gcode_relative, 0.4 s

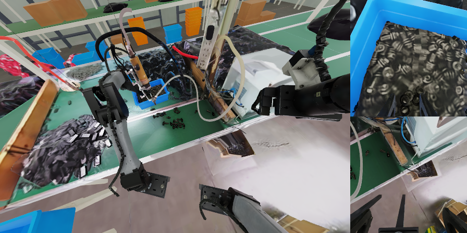R 270 -224 302, 46 -1 -89, 1 -100 2, 93. L 525 331 56, 46 -44 -77, -67 -74 2, 32. Camera 56 1 550, 50 17 -85, 19 -98 -8

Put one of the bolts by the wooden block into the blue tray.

T2 G91 G1 X-16.7 Y11.7 Z68.1 A0.8 B-6.2 C4.4 S34.2
